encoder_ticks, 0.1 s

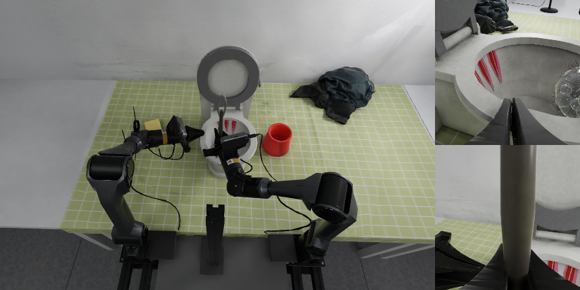R joints 66 96 -51 62 -58 -43, 318 25 255, 95 31 -5, 31 -95 0, 9. L joints 0 102 -53 86 -67 -48, 363 90 180, 32 -91 -25, -94 -33 1, 0. Camera -173 29 934, 54 0 -84, 1 -100 1
2794,3139,1467,2750,1385,1564,9,2047,3207,1444,3023,1289,1502,0

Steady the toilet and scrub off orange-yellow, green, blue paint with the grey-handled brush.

2737,2986,1468,2753,1520,1435,0,2055,3146,1416,3077,1292,1401,13
